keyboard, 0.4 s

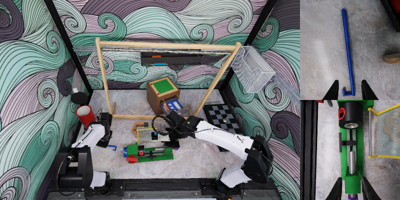R 74 739 313, -46 89 -3, -8 0 100, 28. L -283 824 360, -27 96 10, 21 -5 98, 35. Camera 888, 0 76 65, 100 0 0

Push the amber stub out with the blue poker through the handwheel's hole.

R> x1 L> a6 f6 w4 i1 q3 j1 x1
